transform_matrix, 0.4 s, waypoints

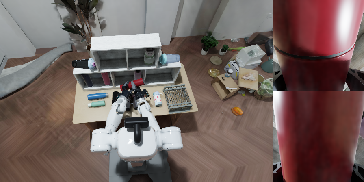R 547 13 228, 89 33 30, 41 -32 -85, 64. L 537 38 208, 92 -36 -15, 29 39 87, 63. Camera -185 7 1361, 50 -2 -87, -3 -100 0
right matrix: 0.187 0.408 0.893 0.547 -0.886 -0.322 0.333 0.013 0.423 -0.854 0.302 0.228; gripper: 0.064
left matrix: 0.256 0.294 0.921 0.537 0.848 0.389 -0.360 0.038 -0.464 0.873 -0.150 0.208; gripper: 0.063

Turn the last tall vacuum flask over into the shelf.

right matrix: 0.215 0.387 0.896 0.510 -0.870 -0.341 0.356 -0.002 0.443 -0.857 0.264 0.215; gripper: 0.079
left matrix: 0.276 0.289 0.917 0.539 0.890 0.282 -0.357 0.055 -0.362 0.915 -0.179 0.207; gripper: 0.022
